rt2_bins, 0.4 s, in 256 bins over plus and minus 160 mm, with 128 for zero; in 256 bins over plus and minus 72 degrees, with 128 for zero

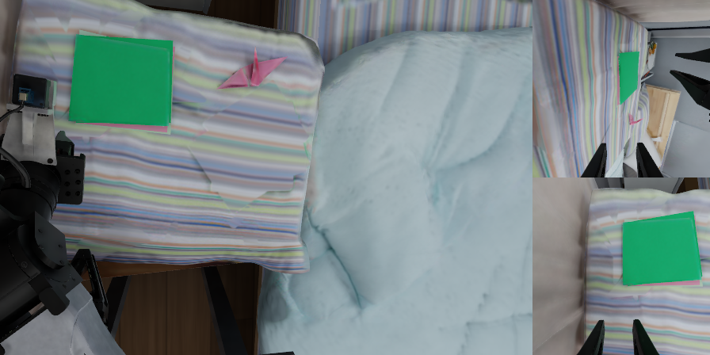R 449 145 370, 49 5 -87, -11 -99 -12, 27. L 282 107 350, 86 -4 -51, 51 -2 86, 28. Camera 456 -5 929, -10 -24 -97, 3 -97 24

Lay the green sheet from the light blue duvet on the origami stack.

1 128 128 128 128 128 128 182 128 128 128 128 128 128 180
